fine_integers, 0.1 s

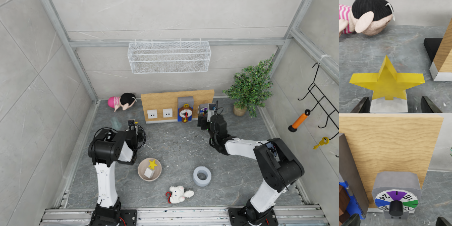R 462 -152 161, 96 7 -25, 7 -100 0, 79. L 469 263 32, 95 7 -29, 7 -100 -1, 60. Camera -132 49 879, 65 0 -76, -1 -100 -1
46247,-15191,16135,-24479,-830,-18902,7943,46915,26291,3166,-24843,-824,-18427,5975

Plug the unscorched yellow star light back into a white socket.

45405,-15315,15773,-24723,-708,-18708,7948,47300,26642,2327,-24923,-835,-18210,5896
